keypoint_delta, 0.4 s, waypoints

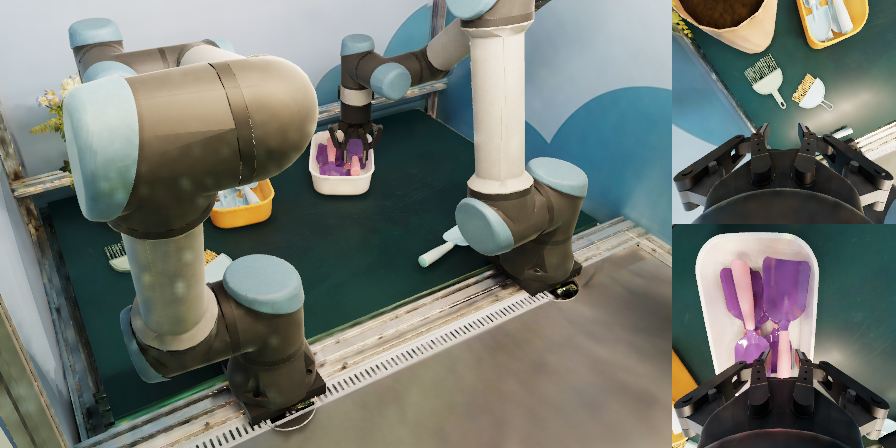R 48 752 1310, 0 100 1, 100 0 -2, 38. L -370 590 903, 0 100 0, 100 0 -1, 46. Camera 830, 0 59 80, 100 0 0

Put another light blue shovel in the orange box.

R524455444494500521509500505 L498500494505500501496500501
